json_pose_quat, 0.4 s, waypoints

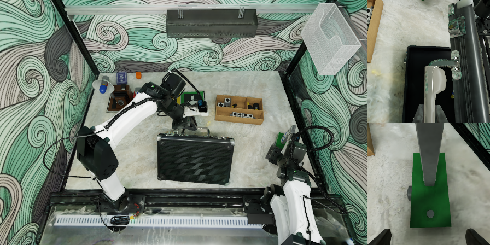R 208 -391 60, 64 -30 -71, -43 -90 -1, 76. L 256 1 212, -11 -64 -76, -99 7 8, 10. Camera -136 26 888, 52 2 -85, 1 -100 -2
{"right": {"position": [0.208, -0.391, 0.060], "rotation": [0.079, 0.901, -0.207, 0.373], "gripper": 0.076}, "left": {"position": [0.256, 0.001, 0.212], "rotation": [0.280, 0.648, -0.678, 0.205], "gripper": 0.010}}

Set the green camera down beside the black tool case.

{"right": {"position": [0.217, -0.398, 0.034], "rotation": [0.083, 0.893, -0.201, 0.395]}, "left": {"position": [0.333, -0.006, 0.123], "rotation": [0.290, 0.650, -0.674, 0.197], "gripper": 0.000}}
